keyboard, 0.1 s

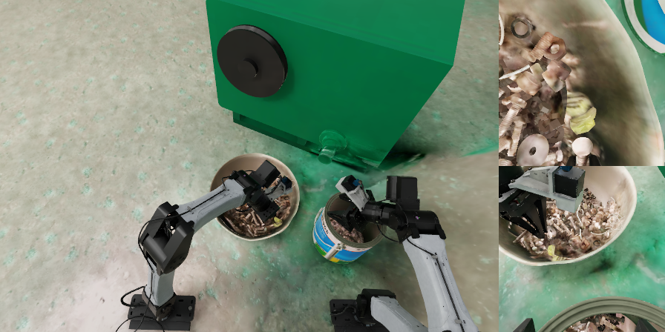R 260 736 333, -61 65 46, 63 4 78, 70. L 80 866 363, 42 91 0, 52 -25 -81, 10. Camera 974, 0 84 54, 100 0 0

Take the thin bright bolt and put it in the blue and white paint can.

R> a24 f6 s3 i2 q4 j3 L> r16 s3 k5 q6 l3 x10
